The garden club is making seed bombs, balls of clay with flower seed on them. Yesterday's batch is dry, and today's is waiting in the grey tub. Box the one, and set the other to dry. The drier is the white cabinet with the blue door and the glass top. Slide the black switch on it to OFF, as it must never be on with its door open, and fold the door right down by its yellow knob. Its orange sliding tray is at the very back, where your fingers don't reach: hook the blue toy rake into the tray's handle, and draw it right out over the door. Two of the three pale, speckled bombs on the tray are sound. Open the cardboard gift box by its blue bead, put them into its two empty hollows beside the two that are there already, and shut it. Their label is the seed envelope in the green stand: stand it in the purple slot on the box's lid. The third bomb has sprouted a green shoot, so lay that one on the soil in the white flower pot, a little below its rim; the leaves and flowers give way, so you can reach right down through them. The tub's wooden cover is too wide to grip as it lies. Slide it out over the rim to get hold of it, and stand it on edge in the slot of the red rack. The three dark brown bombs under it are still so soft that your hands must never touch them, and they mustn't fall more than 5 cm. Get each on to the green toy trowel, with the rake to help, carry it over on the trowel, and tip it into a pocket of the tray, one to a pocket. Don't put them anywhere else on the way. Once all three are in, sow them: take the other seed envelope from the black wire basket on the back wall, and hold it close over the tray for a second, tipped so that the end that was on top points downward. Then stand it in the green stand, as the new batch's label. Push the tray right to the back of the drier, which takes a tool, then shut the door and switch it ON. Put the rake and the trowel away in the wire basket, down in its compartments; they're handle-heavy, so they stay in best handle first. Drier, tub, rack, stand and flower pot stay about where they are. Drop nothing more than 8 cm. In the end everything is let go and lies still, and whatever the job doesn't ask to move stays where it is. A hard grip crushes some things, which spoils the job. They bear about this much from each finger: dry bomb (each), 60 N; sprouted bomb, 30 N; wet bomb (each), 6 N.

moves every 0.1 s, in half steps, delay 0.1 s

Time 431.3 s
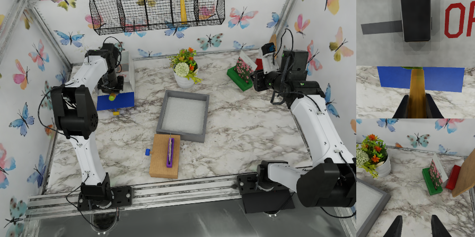C560 R570653388478558578596500527039 L424692397482597515598517507022

L502506524
L502506522
L504506518
L504506516
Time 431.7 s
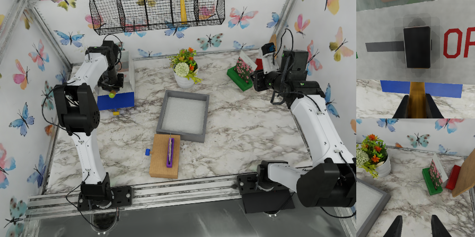C560 R570653388478558578596500527039 L423692400482597515598517507022

L504506518
L504506522502500496490
L504506518
L504506516
